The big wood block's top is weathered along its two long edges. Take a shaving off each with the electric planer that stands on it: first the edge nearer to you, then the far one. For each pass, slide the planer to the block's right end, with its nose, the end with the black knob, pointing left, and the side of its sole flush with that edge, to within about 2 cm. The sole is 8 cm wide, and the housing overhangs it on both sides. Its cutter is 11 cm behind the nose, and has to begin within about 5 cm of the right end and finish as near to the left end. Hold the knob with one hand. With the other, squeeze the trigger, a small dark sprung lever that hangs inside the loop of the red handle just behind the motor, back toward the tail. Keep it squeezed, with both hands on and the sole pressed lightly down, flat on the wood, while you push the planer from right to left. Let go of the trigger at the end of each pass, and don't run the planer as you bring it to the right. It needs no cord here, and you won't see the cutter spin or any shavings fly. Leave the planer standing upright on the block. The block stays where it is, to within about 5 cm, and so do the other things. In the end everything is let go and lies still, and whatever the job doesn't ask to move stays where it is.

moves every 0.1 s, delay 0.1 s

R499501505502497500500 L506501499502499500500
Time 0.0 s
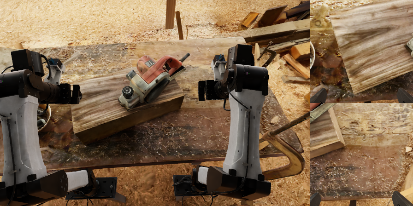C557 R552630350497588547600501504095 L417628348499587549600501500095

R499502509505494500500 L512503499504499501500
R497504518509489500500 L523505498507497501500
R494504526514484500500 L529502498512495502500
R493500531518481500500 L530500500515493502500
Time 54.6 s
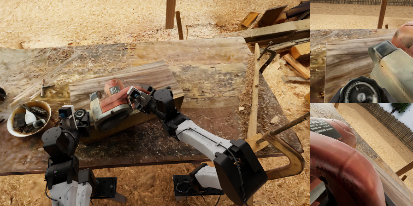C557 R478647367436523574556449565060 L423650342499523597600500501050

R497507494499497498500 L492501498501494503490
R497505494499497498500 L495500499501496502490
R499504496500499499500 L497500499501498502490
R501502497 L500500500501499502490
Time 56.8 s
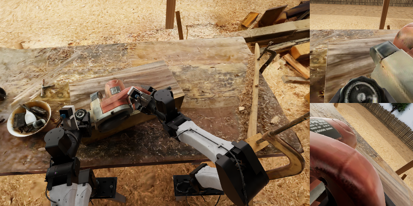C557 R479647366437524574557449565060 L423650342496523597600500504050

R485517488497487497500 L479503499499489504490
R480522484496483496500 L473504499498485505490
R479527482494483495500 L471505499498484505490
R478531480492482494500 L468505498498482506490
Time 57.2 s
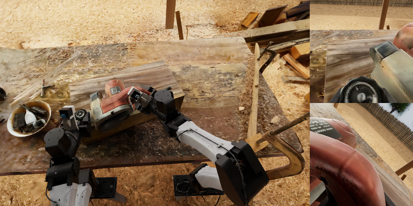C557 R479647366437523574557449564060 L423650342497522597600500503050

R476531479492481494500 L465505498498481506490
R473530478492480494500 L463505497498480506490
R471530477492480494500 L460505496498480506490
R469530477492481494500 L458505496498480506490
R468530477492481494500 L455505495497480506490
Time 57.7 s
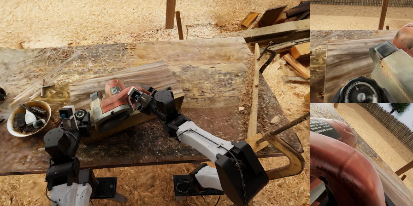C557 R479647366437523574557449564060 L424650342498522598600500502050

R465530476492481494500 L453505494497478506490
R463530475492481494500 L450505493497477506490
R462530475492481493500 L449505493497476506490
R462530474492481493500 L449504493497476506490
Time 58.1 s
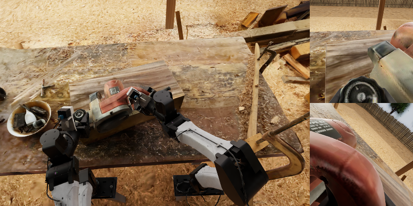C557 R477647366437522574557449564060 L422650342501521598600500499050

R462530474492481493500 L449504493496476506490
R462530474492481493500 L448504493496476506490
R461530474492481493500 L448504492496475506490
R461531474492481493500 L447504492496475506490
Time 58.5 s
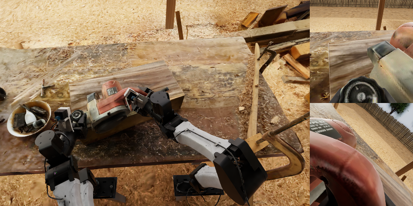C557 R475647365437522574557448564060 L420650341502521598600500498050

R461530473492481493500 L447504492496475506490
R461530473492481493500 L447504492496475506490
R461530473492481493500 L447504492495475506490
R461530473492481492500 L447504491495475506490
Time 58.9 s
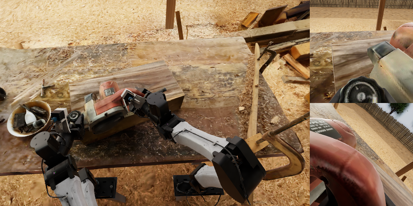C557 R472647364437522575557448564060 L417650340502520598600501498050

R460530473492481492500 L447504491495475506490
R460530473492481492500 L447504491495475506490
R460530473493480493500 L447504491495475506490
R460530473493480493500 L447504491495475506490
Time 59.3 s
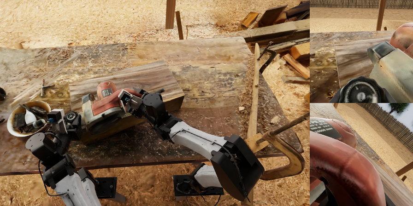C557 R470647363438523575557448564060 L415650339502520598600501498050

R460530473493480493500 L446503490495475507490
R459530472493480492500 L446504490494475507490
R459530472493480492500 L446504490494475507490
R460530472493481492500 L446503490494475507490
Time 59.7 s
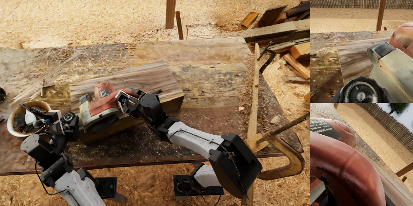C557 R467647363437522575557448563060 L412650339502520598600501498050

R460530472493480492500 L446503490494475507490
R460530472493480492500 L445503490494475507490
R459530472493480492500 L445504490494475507490
R459530471493480492500 L445504490494474508490
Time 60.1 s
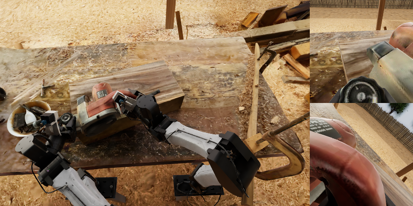C557 R465647362438522575557448563060 L410650338503520598600501497050

R459530471493480492500 L445504489494474508490
R459530471493480492500 L445504489494474508490
R458530471493480492500 L444504489493475508490
R458529470493480492500 L444504489493475508490
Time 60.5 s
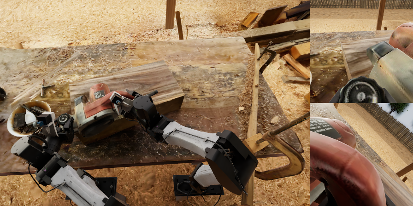C557 R462647361438523575557448563059 L408650337503519598600501497050

R458529470493480493500 L444504489493475508490
R459529470494480493500 L445504489493475509490
R458529470494480493500 L444504488492475509490
R458529470494480493500 L444504488492475509490
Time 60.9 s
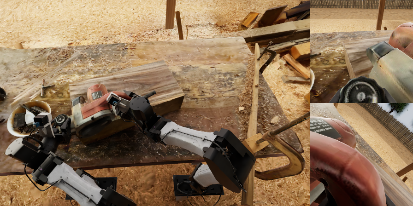C557 R460647360438523575557448563059 L405650336504519598600501496050

R457529470494480492500 L443504488492475509490
R458529470494479492500 L444504488492475509490
R458529470494479492500 L444504488492475509490
R458529470494479492500 L444504488491475510490
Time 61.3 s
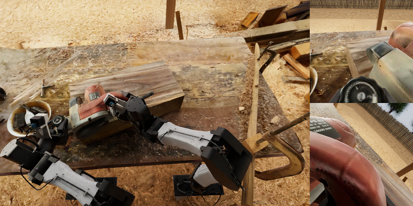C557 R457647359439523576558447563059 L403650335504519598600501496050

R457529469494479492500 L444505487491475510490
R457529469494479492500 L443505487491476510490
R457529469494479493500 L443505487491476510490
R457529469494479493500 L444505487490476510490
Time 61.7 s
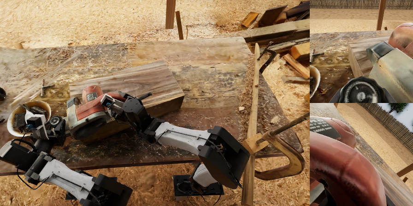C557 R455647359439523576557447563059 L400650334504519598600501496050

R457529468494479493500 L444505487490476510490
R466523474495483494500 L456504489491479508490
R474519479496487495500 L466503491492482506490
R480515483496489496500 L473502492493485505490
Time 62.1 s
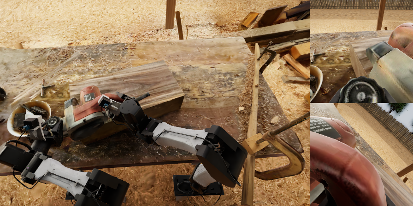C557 R453647358439523576558447562059 L398650334504519598600501495050

R480515483496489496500 L473502492493485504490
R483512485497491497500 L478502493493486503490
R485510487497492498500 L482502494494488502490
R487508488497493498500 L484502495495489501490
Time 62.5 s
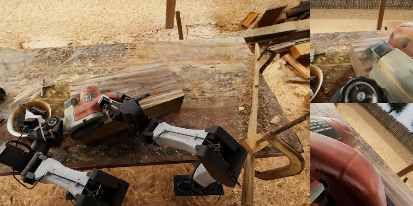C557 R453647358439523576558447563059 L398650333504519598600501496050

R489507490498494499500 L486503495495490500490
R491505491498496499500 L489502496495491499490
R493503493498497500500 L492502496495492498490
R495502494499498500500 L494501497496493498490
R495501495 L495501497496494498490
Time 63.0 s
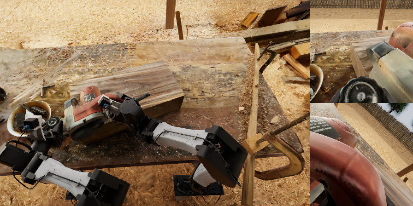C557 R453647358439523576557447563059 L398650333503520598600501497050

R494501495 L493502497496494498490
R494501495 L493502497496494498490
R494501495 L493502497497494498490
R494501495 L493502497497494498490
R494501495 L493502497496494498490
R494501495 L493502497496494498490
R495501496 L493502497497494498490
R495501496 L493502497497494498490
R495501496 L493502497497494498490
R495501496 L493502497497494498490
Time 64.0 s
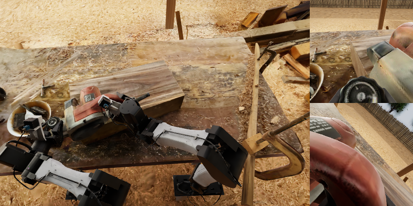C557 R453647357439523576558447563059 L398650333503520598600501497050

R495501497 L493502497497494498490
R495501497 L493502497497494498490
R495501497 L493502497497494498490
R495501497 L493502497497494498490
R495501497 L493502497497494498490
R495501497 L493502497497494498490
R495501497 L493502497497494498490
R495501497 L493502497497494498490
R496500499501495500520 L496501498497494499514
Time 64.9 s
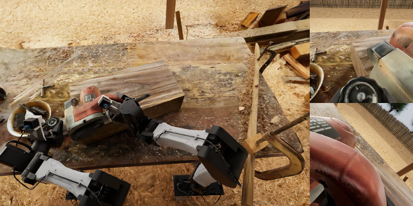C557 R453647357439524576558447562059 L398650333503520598600501497050

R498500500502492499520 L499500499497493499513
R499499501504491497513 L499500499497493499512
R499498501505492496500 L495499499498493497500
R497494501506492496500 L494498499499494494500
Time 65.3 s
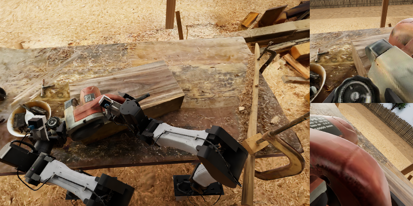C557 R453649357438525574559452565078 L400651333499521598600507499062

R498493501507493496500 L495497499499496493500
R498493501507493496500 L495497499499496493500
R498493501507494496500 L495497499499496493500
R499493502507495496500 L495497499499496493500
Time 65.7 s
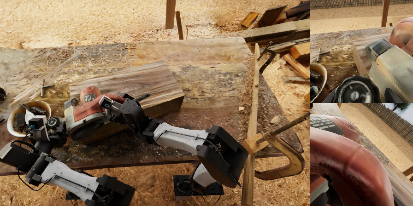C557 R453649356436525573557452567078 L400651333499521598600508499062

R500493502507496496500 L495497500499496494500
R500493502506498497500 L496496500499497496500
R500493502505499498500 L496495500500497498500
R501494501503500499500 L497495500
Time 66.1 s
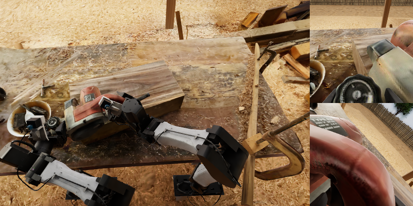C557 R452649357434525571552448567078 L399651333498522597600501502062

R501496501 L498498500
R501497501 L499498500
R501498501 L499498500501500503500
L500498500501501503500
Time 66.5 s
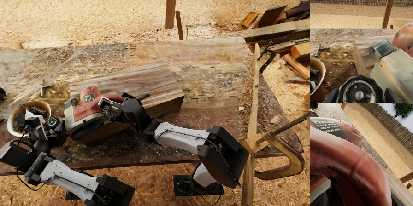C557 R452648356434524571551446566078 L399651333497523597600499503062

L500498500501501503500
hold
hold
hold
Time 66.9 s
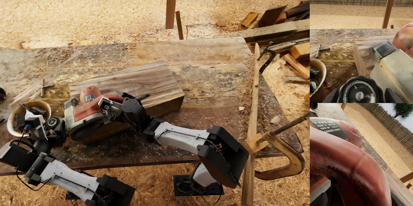C557 R452648356433523571552446566078 L399650333497522597600500503062

hold
hold
hold
R497501501 L501500500494500499500
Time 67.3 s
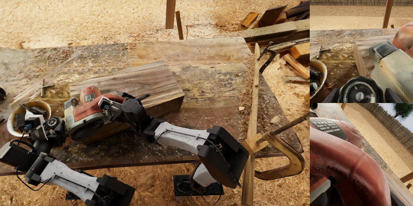C557 R452648356433523571552446566078 L399650333497522597600502503062

R495503502500499500500 L500500499488500499500
R498508503 L500501499482499499500
R501512504 L501507498480498497500
R501514504 L503515496482498495500
